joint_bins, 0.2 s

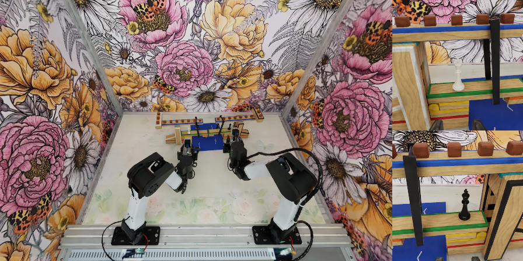R joints 29 105 41 51 28 6, 448 -146 120, 98 0 -20, 1 -100 2, 23. L joints -41 117 40 76 -41 0, 412 87 116, 100 -1 -3, -1 -100 -1, 24. Camera -124 54 866, 64 -1 -77, -1 -100 1

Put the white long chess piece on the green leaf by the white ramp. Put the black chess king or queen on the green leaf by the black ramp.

130 125 124 129 130 128 64 128 128 128 128 128 128 66
